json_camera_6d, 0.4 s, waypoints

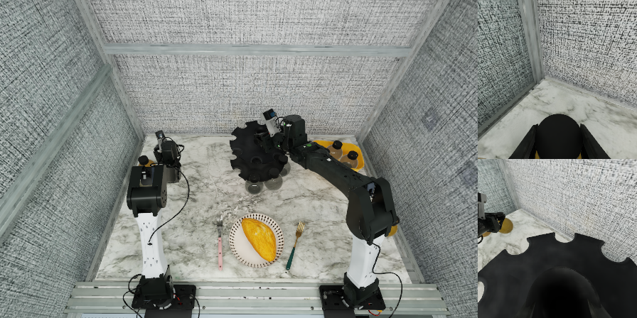R 83 -97 901, -61 -30 74, 76 -49 42, 38. L -355 -64 1069, -49 -51 71, 87 -38 33, 41. Camera 888, 0 -63 -77
{"right": {"position": [0.083, -0.097, 0.901], "rotation": [-0.238, -0.817, -0.525, 0.759, -0.494, 0.424], "gripper": 0.038}, "left": {"position": [-0.355, -0.064, 1.069], "rotation": [-0.102, -0.773, -0.626, 0.866, -0.378, 0.326], "gripper": 0.041}}

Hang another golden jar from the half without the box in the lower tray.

{"right": {"position": [0.083, -0.097, 0.901], "rotation": [-0.238, -0.817, -0.525, 0.759, -0.494, 0.424], "gripper": 0.032}, "left": {"position": [-0.292, -0.050, 1.026], "rotation": [-0.055, -0.767, -0.640, 0.973, -0.185, 0.137], "gripper": 0.035}}
